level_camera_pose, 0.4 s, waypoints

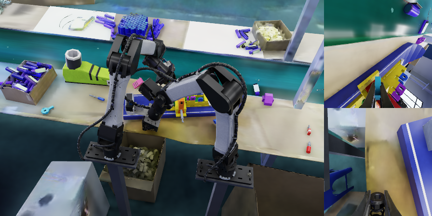R -68 944 747, -41 91 6, 19 2 98, 23. L 69 917 964, 68 70 -20, 72 -69 4, 9. Camera 970, 0 74 67, 100 0 0
R483736437459591506519502598023 L517729491568570480572431504009

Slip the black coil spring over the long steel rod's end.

R506729429462589526577515561000 L517729491568570479572431505000
